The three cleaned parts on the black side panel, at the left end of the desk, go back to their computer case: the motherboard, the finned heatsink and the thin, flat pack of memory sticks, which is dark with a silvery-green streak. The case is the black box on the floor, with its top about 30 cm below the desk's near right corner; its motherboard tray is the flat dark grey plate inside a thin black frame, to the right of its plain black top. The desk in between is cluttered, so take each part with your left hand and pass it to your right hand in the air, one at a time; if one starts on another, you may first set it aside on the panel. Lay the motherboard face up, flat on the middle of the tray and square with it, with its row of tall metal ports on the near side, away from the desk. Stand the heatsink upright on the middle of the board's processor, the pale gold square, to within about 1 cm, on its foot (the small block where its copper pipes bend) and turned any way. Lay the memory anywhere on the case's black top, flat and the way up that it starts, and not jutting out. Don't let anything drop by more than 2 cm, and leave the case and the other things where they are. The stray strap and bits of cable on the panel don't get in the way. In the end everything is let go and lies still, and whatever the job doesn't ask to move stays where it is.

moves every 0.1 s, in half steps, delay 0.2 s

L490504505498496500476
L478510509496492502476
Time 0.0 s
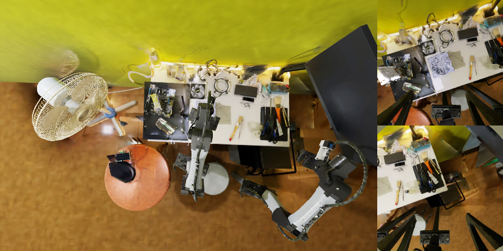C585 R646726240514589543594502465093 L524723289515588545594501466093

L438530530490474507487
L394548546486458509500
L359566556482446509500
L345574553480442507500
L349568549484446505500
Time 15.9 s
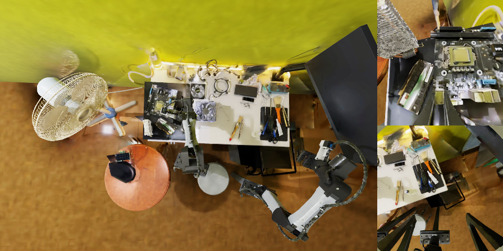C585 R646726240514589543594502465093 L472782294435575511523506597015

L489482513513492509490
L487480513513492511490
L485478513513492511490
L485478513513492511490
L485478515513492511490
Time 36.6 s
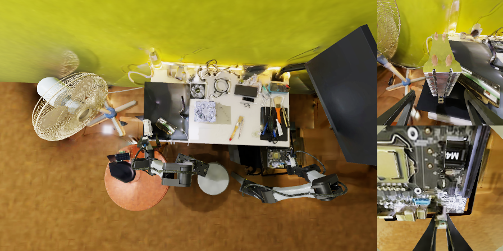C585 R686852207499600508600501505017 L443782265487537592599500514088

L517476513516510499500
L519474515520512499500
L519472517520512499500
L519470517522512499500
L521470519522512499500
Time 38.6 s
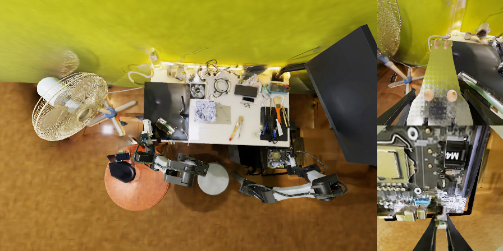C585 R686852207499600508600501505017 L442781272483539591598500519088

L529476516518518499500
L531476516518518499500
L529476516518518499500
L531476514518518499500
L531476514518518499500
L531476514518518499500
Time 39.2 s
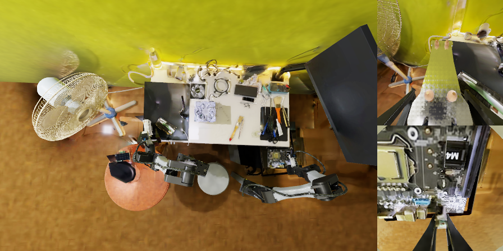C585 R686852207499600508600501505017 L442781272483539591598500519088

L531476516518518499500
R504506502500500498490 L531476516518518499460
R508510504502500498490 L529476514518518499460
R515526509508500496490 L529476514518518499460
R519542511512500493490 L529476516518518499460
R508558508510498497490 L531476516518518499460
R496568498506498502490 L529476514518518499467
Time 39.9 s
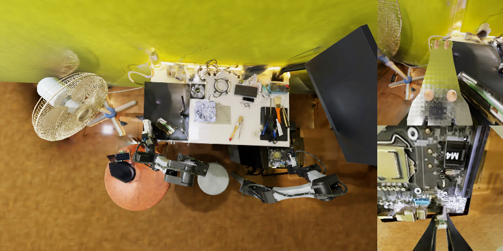C585 R689852209501600509600499505017 L442781272482539591598499519037

R488564493 L531476514516518499467
R488556495 L531476516516520499467
R490548497 L525482513514516499490
R492542496 L519486511510512499490
R491538490498500500490 L521486511510512499490
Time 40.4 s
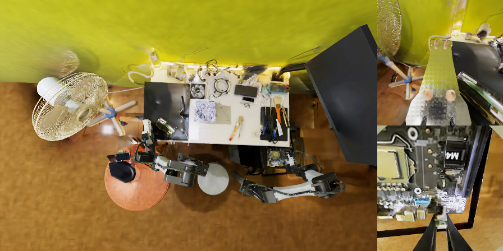C585 R690861209501599512600498505017 L442781272482539591598499519034

R487536485496500500490 L521486511512514499490
R487528485494500502520 L521486513512514499490
R487520485494500502520 L521486513512514499490
R489516485494500502516 L523486513512514499490
R485514481492502502500 L523486513512514499490
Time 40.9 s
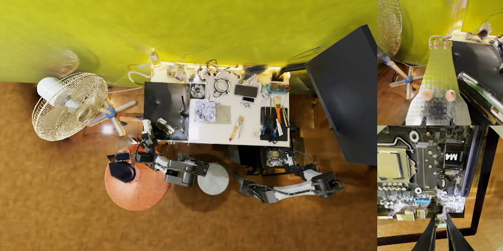C585 R690864210502599512600497505027 L442781272482539590598500520033

R485500479490502503500 L521486513512514499490
R485486479490500503500 L521486513512514499490
R483462477490500503500 L521486513512514499490
R483444475490500503500 L523486513512514499490
R484444473490500503500 L521486513512514499490
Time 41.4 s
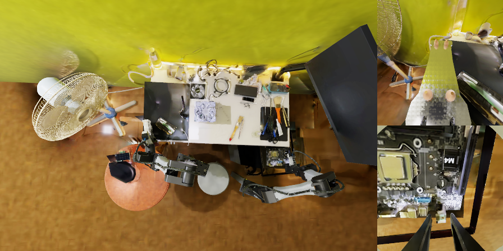C585 R690862210501599513600498505036 L442781272482539590598500520033

R486454473490500503500 L521486513512514499490
R482478471490500503500 L521486513512514499490
R480496471490500505500 L521486513512514499490
R470516474490500509500 L521486513512514499490
R463528476491502511500 L521486511512514499490
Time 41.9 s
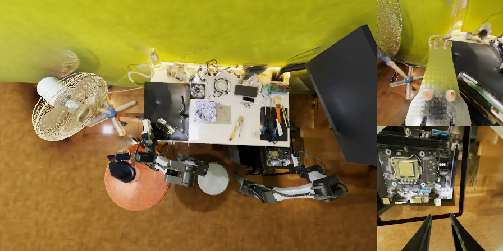C585 R691850210503599514600496505036 L442781272482539590598500520033

R467526478490502509500 L521486511512512499490
R469526478490502509500 L519486509512512497490
R469526478490500509500 L519486509512512497490
R471526478490500509500 L517486509512512497490
R471526478490502507500 L517486509512512497490
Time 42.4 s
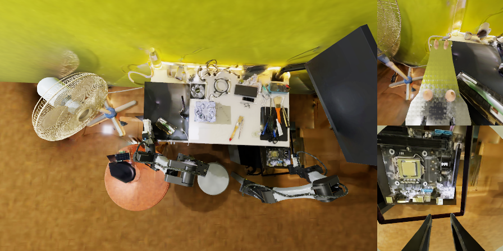C585 R690850209502599514600497505036 L443781273482539590598500519033

R471526478490502507500 L517486509512512497490
R473526478490502507500 L516486507510510499490
R473526478490502507500 L516486507510510499490
R473526478490500507500 L514486507510510499490
R475526477490502507500 L514486507510510499490
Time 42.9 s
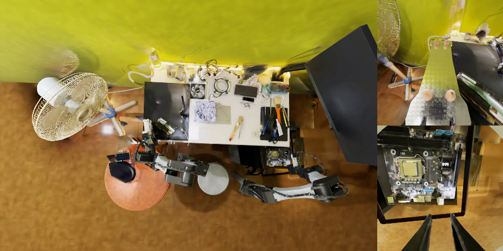C585 R690850209501599514600498505036 L443781273483538591598500519033

R473526478490502507500 L514486507510510499490
R473526478490502507500 L514486507510510499490
R475526477490502507500 L514486507510510499490
R473526478490500507500 L512488505508508500490
R475526477490500507500 L508490504506506500490
R475526477490502507500 L506494502
R475526477490502507500 L504496502
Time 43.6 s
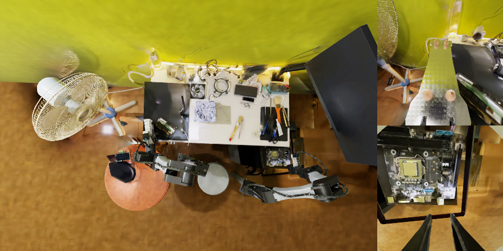C585 R690850209501599514600498505036 L444780273486536592599498516033

R475526477490502507500 L502496502
R475526475490500507500 L502496500
R475526475490502507500
R475526477490502507500
R475526475490502507500
R475526475490500507500
R500500500500500500500 L500500500
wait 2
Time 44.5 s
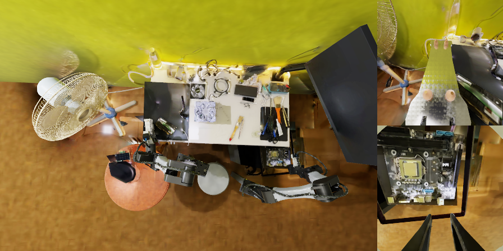C585 R689850210501599514600498505036 L445779274487535593599498515033

R502502492
R499504490
R499504490
R501512486492500498507
R501520484488502501507
R501540478482502503500
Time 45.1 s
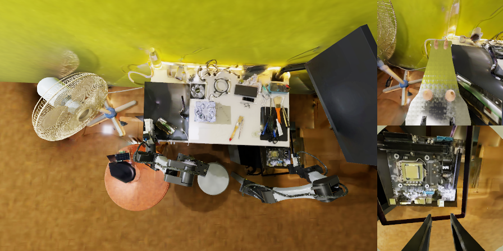C585 R689850211500599517600499505037 L445780274487535593599498514033

R494562470474502505500
R484578467472504508500
R472584466475502511500
R474576473480502507500
R485568479486502503500
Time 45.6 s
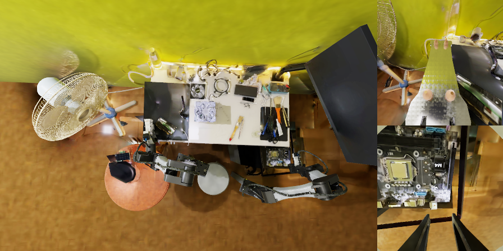C585 R694853211502599513600497505042 L445780274487535593599498514033

R485562481488502501500
R483558483488502501500
R483550483488500501500
R481542483488500501500
R483532481490500501460
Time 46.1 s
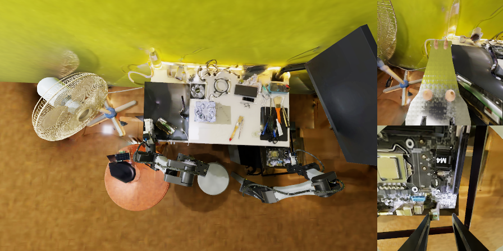C585 R693862210500600510600500504042 L445780274487535593599498514033

R483526479490500503460
R485522479490502503479
R485520481490500501484
R494502494498500500484
R500484506504500500484
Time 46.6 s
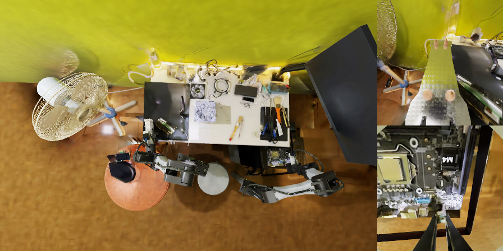C585 R692863210499600510600500505017 L445780274487535593599498514033

R496478502
R492474500
R490476499504500498490
R492482498
R488494497
R486502495
R477518491502500500490
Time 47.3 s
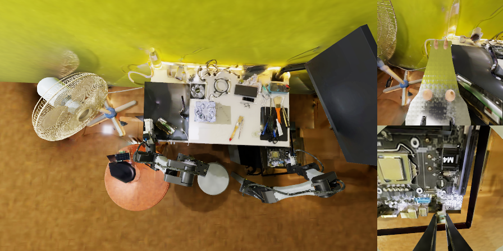C585 R691860210499600510600500505017 L445780274487535593599498514033

R467534486500500504490
R475542479496500502490
R476552471490500503490
R474546471490500505490
R481534475490500503490
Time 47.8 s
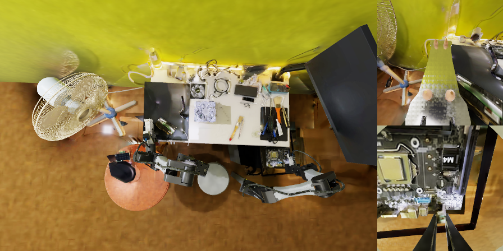C585 R689862209500600510600499505017 L445780274487535593599498514033

R485528477490500503490
R487526479490500501490
R487524479490500501490
R489524479490500501490
R489524481490500501490
R487524481490500501490
R487524481490500501490
R487524481490500501490
R487524481490500501490
R487524481490500501490
R487524481490500503490
R485522481492500502490
R485522481492500502490
R485522481492500502490
R485522483492500502490
R485522483492500502490
R485522483492500502490
R485522481492500502490
R485522483492500502490
R491510488494500500520 L500494498
R500500494496498500520 L500490496498500498490
R496500492496498500517 L508468492498500494490
R494496496 L513444487498502494490
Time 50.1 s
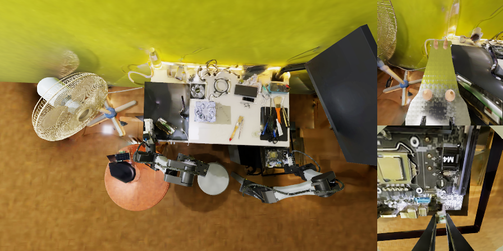C585 R688864208500600509600500505027 L445780274487535593599498514033

R498480498 L519426487496504498490
R502464500500500500500 L529426490492506496490
R490440501502506506500 L558446499484512493490
R482416503503512510500 L581464507473516492490
R457396513505528522534 L601472510468520496490
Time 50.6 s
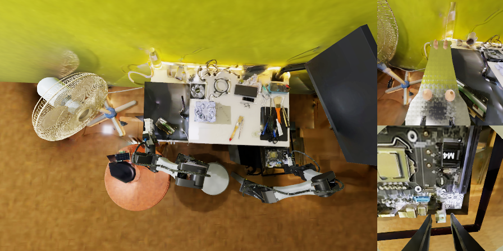C585 R688863207500600508600500505036 L447769273489537592599499512033

R431388524508544534534 L613474508466524498490
R393390528507562550518 L620470499464528504490
R370396534504576562500 L628466495465532510490
R350394531494586570500 L641460486467540518490
R341390527486592577500 L649456477469546522490
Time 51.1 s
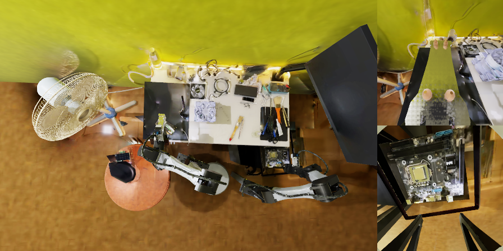C585 R680845210489599511598512484069 L468760277505549587600503493033

R339384525477592579500 L652456467473554526490
R341380523470590578500 L654458459476560527490
R343378521458586577500 L645472452478562527490
R345374519450582577500 L635482446479564525490
R353374520442576571500 L615502449479564521490
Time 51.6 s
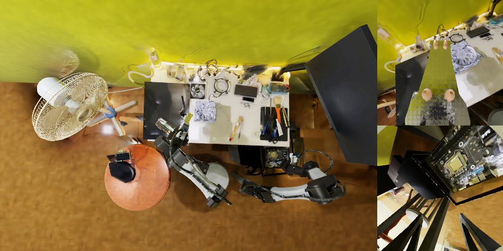C585 R656827216458590515566541438069 L500748276528560575586519453033

R359372520438572566500 L602516456479564519490
R363364524429566558500 L592532463477564517490
R369356530425562552500 L586544471475562517490
R374352533422554541500 L581560475473560518490
R380352539424548530500 L577570480475558519490
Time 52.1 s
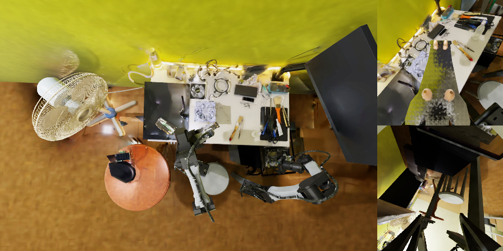C585 R633807223435575509523530407069 L527748268554569547549520415033

R382352543431538518500 L563572476479550519490
R380354541436532510500 L552572471481542519490
R382360541448526503500 L525548475487524515490
R384366539456522499500 L505528484493510510490
R384370545470518496500 L496504496498500504490
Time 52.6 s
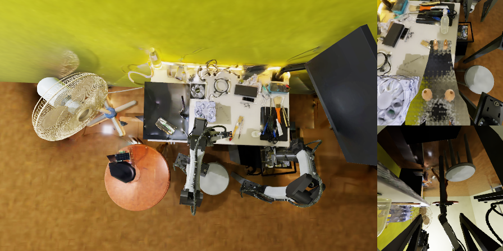C585 R612784235430571494506498400069 L544761262561579510510505401033

R381372551480516495500 L496492502504498502490
R379388561488512497500 L496494500
R380404571494510496500 L496494498
R382418577502508500500 L496494496
R382428581506506504500 L496496494
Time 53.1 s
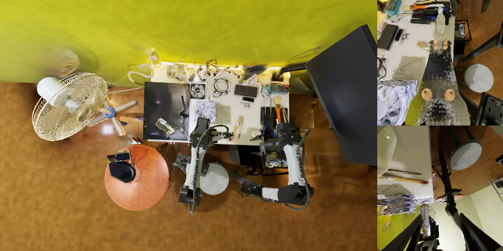C585 R588762250435575490506492401069 L545762262561579508506505400033

R402442566508504506500 L496496494
R419448553510502507500 L494496492
R451466527506502506500 L494496492
R475480513 L494496492
R496482500502502502500 L496496492
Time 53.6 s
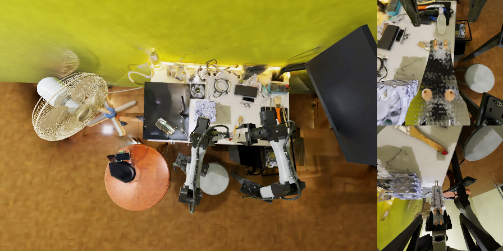C585 R568751264435576494509500400069 L546762263561579509507506400033

R506480494 L496496492
R506480496 L494496492
R504482494 L494496492
R504480494 L494496492
R504482494 L496496492
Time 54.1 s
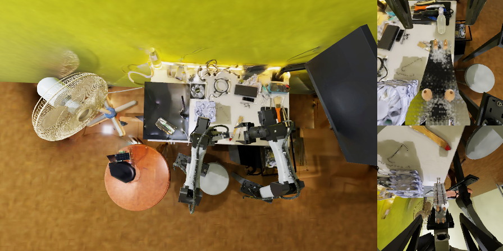C585 R565750265435576495508501400069 L546762263561579509507506400033

R504482496 L496496492
R504482496 L496496492
R504482496 L494496492
R504482496 L494496492
R504482496 L494496492
R504482496 L494498492
R504486496 L494498492
R502488496 L496498492
R500488496 L496498492
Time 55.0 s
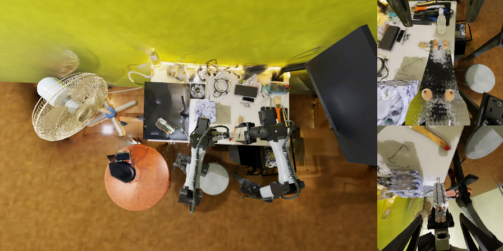C585 R566749265435576495508500400069 L546762263561579509507507400033

R500488496 L496498492
R500488496 L494498492
R500488496 L494498494
R500488496 L494498494
R500488496 L496498494
R498490496 L496498494
R498496498 L496498494
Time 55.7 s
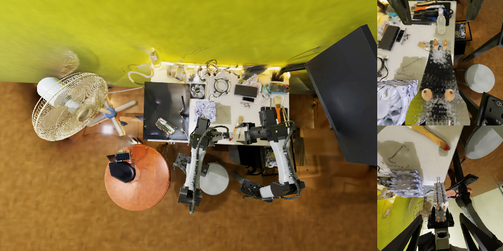C585 R566748265435576495508500400069 L545762262561579509507506400033

L494498496
L496500496
L496500496
L496498498
L496498498
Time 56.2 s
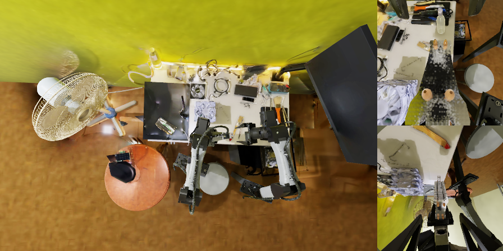C585 R566747265434575496508502400069 L545762262561579509507506400033

L496500498
L496498498
L496500498
L496498498
R496504502502502500500 L496500498
R494506502504504500500 L496500498
R478516503506506504500 L496500498
R464522502508508506500 L496500498
R454530503506508506500 L496500498
R450532505506506506500 L496500500
R459532510506506504500
